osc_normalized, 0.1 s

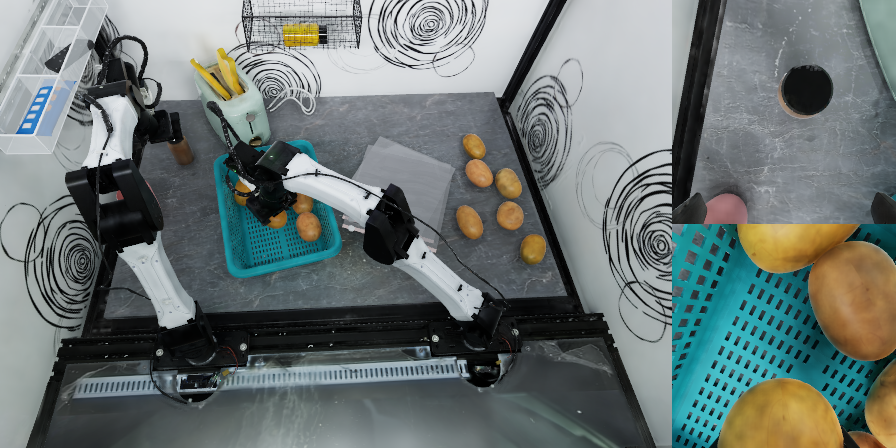R 308 155 79, 16 18 -97, 65 -76 -4, 55. L 479 423 168, 41 9 -91, 20 -98 0, 91. Camera -198 27 901, 49 -3 -87, -5 -100 1

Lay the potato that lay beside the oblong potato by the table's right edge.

[-0.021, -0.080, 0.092, 0.000, -0.002, -0.029, 0.60, 0.000, 0.000, 0.000, 0.000, 0.000, 0.000, -1.00]
